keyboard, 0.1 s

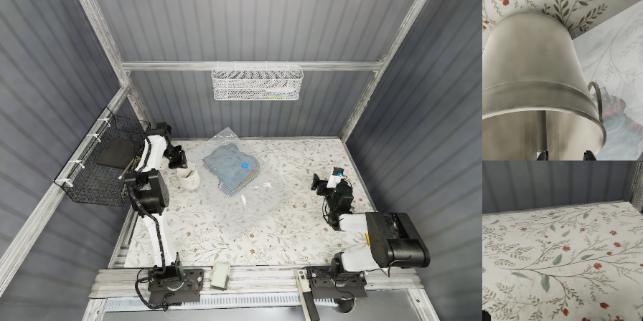R 388 756 506, 11 24 96, 99 3 -12, 95. L -273 752 578, 25 95 19, -20 -14 97, 22. Camera 885, 0 78 63, 100 0 0

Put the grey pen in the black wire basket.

L> d2 f9 s1 l1 x1
